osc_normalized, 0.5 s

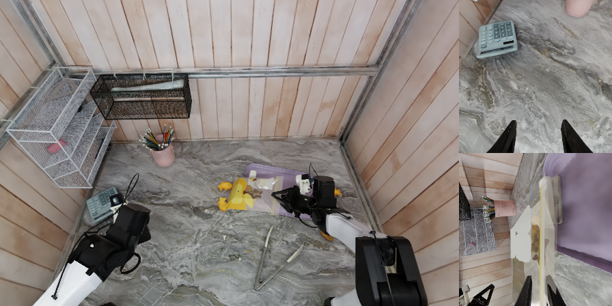R 376 -186 117, 54 71 -45, -20 -41 -89, 15. L 251 274 181, 62 24 -74, 36 -93 0, 48. Camera -61 -26 894, 64 0 -77, -2 -100 -2

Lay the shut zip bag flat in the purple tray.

[0.104, -0.362, 0.002, 0.000, 0.000, -0.005, 0.78, 0.000, 0.000, 0.000, 0.000, 0.000, 0.000, -0.03]
